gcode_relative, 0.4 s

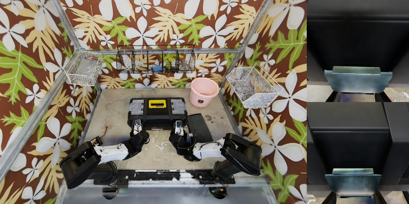R 279 -97 94, 93 0 -38, 1 -100 0, 43. L 281 154 86, 88 2 -48, 2 -100 0, 43. Camera -110 45 874, 62 1 -78, 0 -100 -2

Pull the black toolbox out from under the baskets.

T1 G91 G1 X-2.4 Y0.1 Z-2.4 A-0.1 B-7.3 C0.0 S0.0
T2 G91 G1 X-0.7 Y0.2 Z-1.8 A0.2 B-7.5 C0.1 S0.0
